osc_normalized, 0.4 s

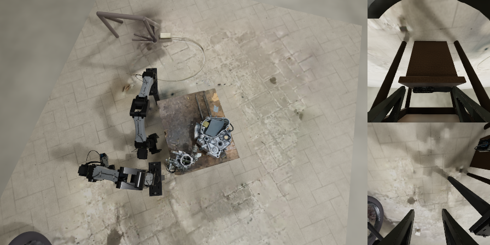R -264 -286 509, 1 0 -100, 98 22 1, 52. L 19 -98 324, 49 10 -87, -17 99 2, 91. Camera 180 -331 1798, 2 25 -97, 100 -7 0

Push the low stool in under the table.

done
